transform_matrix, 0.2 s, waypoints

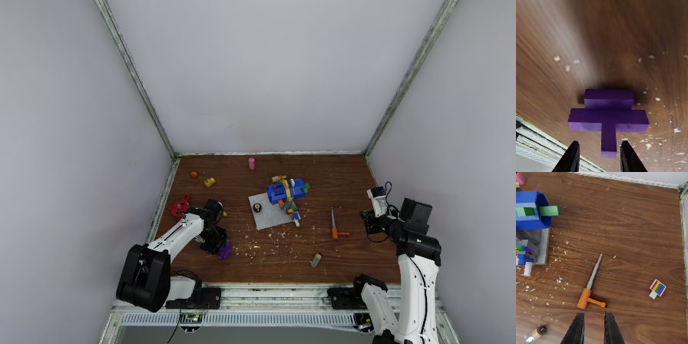R 229 -322 239, 73 13 -67, 17 -98 0, 19. L 168 216 57, -12 -23 -96, 91 -42 -2, 37. Camera -130 49 910, 64 2 -77, 0 -100 -2
right matrix: 0.657 0.174 0.734 0.229 0.114 -0.985 0.131 -0.322 0.746 -0.002 -0.666 0.239; gripper: 0.019
left matrix: 0.399 0.909 -0.123 0.168 0.878 -0.417 -0.234 0.216 -0.264 -0.015 -0.964 0.057; gripper: 0.037

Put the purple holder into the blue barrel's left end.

right gripper: 0.018
left matrix: 0.399 0.910 -0.109 0.174 0.879 -0.414 -0.239 0.213 -0.263 -0.001 -0.965 0.046; gripper: 0.036
